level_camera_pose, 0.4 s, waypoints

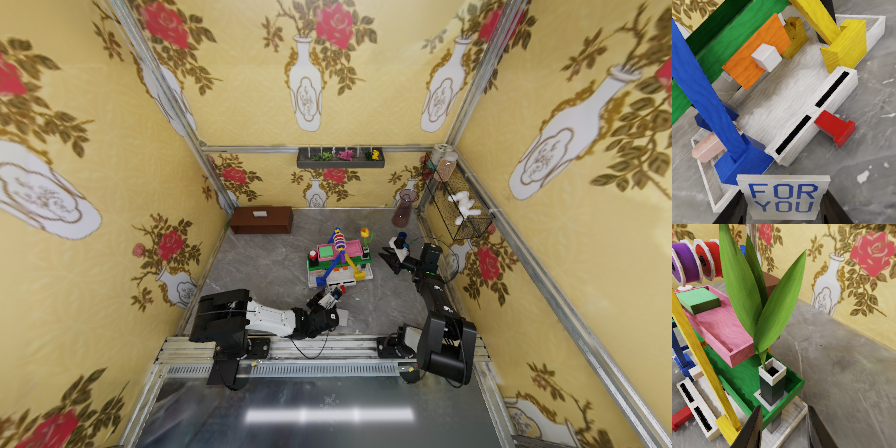R 191 698 443, -75 24 62, 63 -5 78, 30. L -41 823 316, 27 48 83, 75 44 -50, 47. Camera 893, 0 76 65, 100 1 0
R548674361425524562563495578030 L490706329527548583575544450047

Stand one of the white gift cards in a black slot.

R548675361425524562563495578030 L493701331514534593596517480002
